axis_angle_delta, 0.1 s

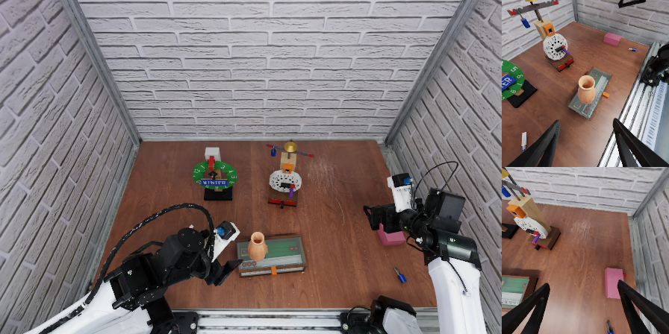R 269 -322 238, 76 16 -63, 20 -98 -1, 94. L 145 108 224, 48 -64 -60, -80 -60 0, 72. Camera -108 50 896, 62 0 -79, 0 -100 0

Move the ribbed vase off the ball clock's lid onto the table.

left position: 0.5 -0.9 0.3; rotation: -0.83 -0.52 0.19 1.3; gripper: 7.1
